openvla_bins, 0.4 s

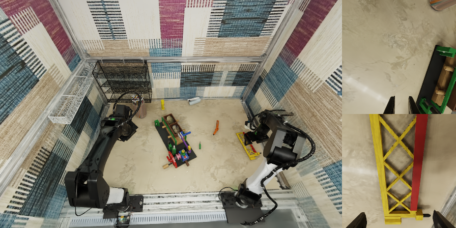R 510 181 908, 1 66 75, 98 -14 11, 79. L -222 106 814, 4 27 96, 68 -71 17, 16. Camera 889, 0 -63 -78

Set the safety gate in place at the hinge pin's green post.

130 137 144 133 128 125 216 128 128 128 128 128 128 44
